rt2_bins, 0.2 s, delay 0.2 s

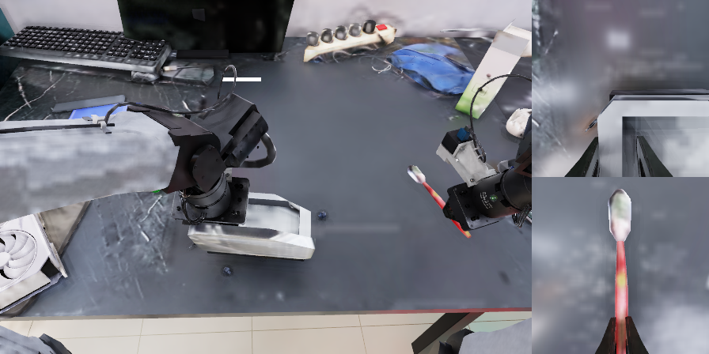R 275 -326 68, 39 12 -91, 30 -95 0, 9. L 264 61 81, 34 -3 -94, -10 -99 0, 33. Camera -65 0 571, 64 -3 -77, -2 -100 2

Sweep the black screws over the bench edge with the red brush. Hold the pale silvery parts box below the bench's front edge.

0 126 136 128 127 128 140 255 104 126 128 128 127 131 255
